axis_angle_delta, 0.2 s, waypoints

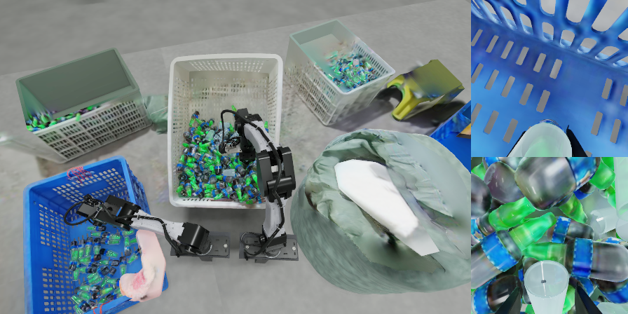R 354 -30 388, 3 -1 -100, 100 6 3, 44. L 200 699 42, 41 44 -80, 74 -67 0, 30. Camera -173 14 1304, 50 0 -87, 4 -100 2

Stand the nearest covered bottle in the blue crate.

right position: -0.1 0.0 -0.2; rotation: -0.22 0.92 0.33 0.2; gripper: 4.5
left position: 0.0 -0.4 -0.4; rotation: -0.76 0.18 -0.63 1.0; gripper: 2.1
